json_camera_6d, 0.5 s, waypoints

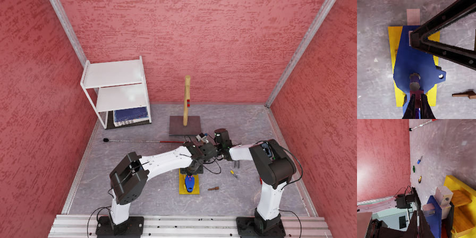R 67 188 891, -96 23 14, 26 59 77, 2. L 57 249 843, -1 47 88, 100 1 0, 7. Camera 901, 1 -63 -77
{"right": {"position": [0.067, 0.188, 0.891], "rotation": [-0.096, -0.774, 0.625, 0.256, 0.588, 0.767], "gripper": 0.002}, "left": {"position": [0.057, 0.249, 0.843], "rotation": [0.014, -0.884, 0.467, 1.000, 0.015, -0.002], "gripper": 0.007}}

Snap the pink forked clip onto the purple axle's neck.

{"right": {"position": [0.067, 0.196, 0.899], "rotation": [-0.094, -0.756, 0.647, 0.275, 0.605, 0.747], "gripper": 0.002}, "left": {"position": [0.058, 0.248, 0.843], "rotation": [0.021, -0.882, 0.471, 1.000, 0.018, -0.012], "gripper": 0.000}}
